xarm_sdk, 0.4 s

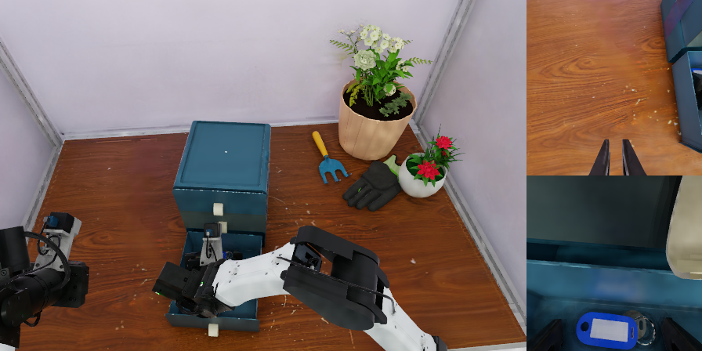R 295 75 18, 83 -8 -55, -9 -100 2, 79. L 198 310 172, 62 -9 -78, -15 -99 -1, 13. Camera -115 4 776, 65 -6 -76, -9 -100 0
right.set_servo_cartesian([295.4, 74.8, 17.9, 178.2, -56.8, -3.7])
right.set_gripper_position(743)
left.set_servo_cartesian([197.9, 310.4, 171.7, -179.4, -38.9, -8.9])
left.set_gripper_position(117)

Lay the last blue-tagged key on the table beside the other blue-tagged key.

right.set_servo_cartesian([291.5, 73.4, 6.0, 178.9, -56.4, -3.8])
right.set_gripper_position(366)
left.set_gripper_position(112)
